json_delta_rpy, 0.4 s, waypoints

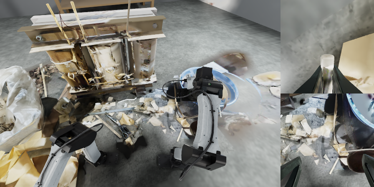R 278 -267 309, 49 2 -87, 3 -100 0, 98. L -207 322 63, -6 2 -100, 15 99 1, 18. Camera -126 -25 829, 63 3 -78, 4 -100 -1

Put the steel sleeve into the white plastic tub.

{"right": {"position": {"x": -0.1, "y": 0.1, "z": 0.3}}, "left": {"position": {"x": 111.6, "y": 72.0, "z": 52.6}, "rotation": {"roll": -0.6, "pitch": 7.0, "yaw": -28.7}, "grip": 0.00}}
